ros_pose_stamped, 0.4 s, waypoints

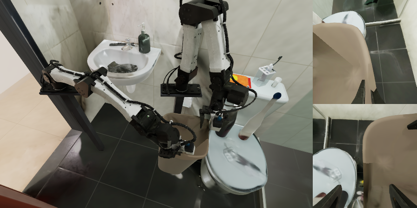R -205 -430 -16, -48 11 -87, 22 98 0, 75. L -311 -290 -65, -14 -64 -76, -94 32 -10, 8. Camera -578 -194 600, 63 1 -77, 2 -100 0
right_pose: {position: {x: -0.2051, y: -0.4296, z: -0.0163}, orientation: {x: -0.105, y: -0.962, z: -0.029, w: 0.251}}
right_gripper: {position: 0.0751}
left_pose: {position: {x: -0.3105, y: -0.2902, z: -0.0648}, orientation: {x: 0.531, y: -0.773, z: 0.239, w: 0.252}}
left_gripper: {position: 0.0076}

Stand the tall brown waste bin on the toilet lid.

right_pose: {position: {x: -0.2373, y: -0.4206, z: -0.0647}, orientation: {x: -0.091, y: -0.968, z: -0.062, w: 0.225}}
right_gripper: {position: 0.0741}
left_pose: {position: {x: -0.3112, y: -0.2895, z: -0.0668}, orientation: {x: 0.532, y: -0.773, z: 0.238, w: 0.251}}
left_gripper: {position: 0.0000}
